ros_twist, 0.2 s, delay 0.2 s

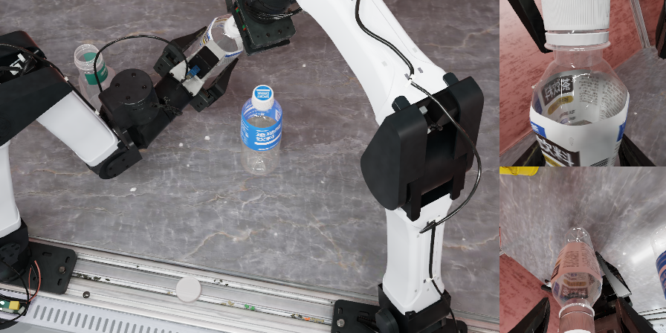R 351 -1 224, 25 35 -90, -76 -50 -40, 58. L 366 45 147, 89 -46 4, -39 -79 -47, 62. Camera -171 -105 847, 44 8 -90, 18 -98 1

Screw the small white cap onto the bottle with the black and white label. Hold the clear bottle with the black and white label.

right_twist: {linear: {x: -0.030, y: -0.045, z: 0.106}, angular: {x: -0.01, y: 0.00, z: 0.02}}
right_gripper: {position: 0.059}
left_twist: {linear: {x: 0.000, y: 0.000, z: 0.000}, angular: {x: -0.03, y: 0.00, z: 0.00}}
left_gripper: {position: 0.044}
